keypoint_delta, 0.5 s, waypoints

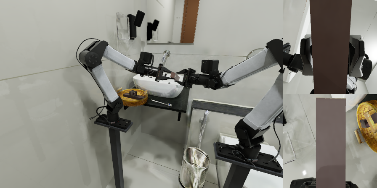R 215 191 737, -63 11 77, -20 94 -29, 46. L 179 175 704, 94 14 -32, 23 -93 27, 28. Camera 429, 0 38 93, 100 0 0

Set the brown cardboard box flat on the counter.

R497500500499507497501488503 L500500500499504499501496501
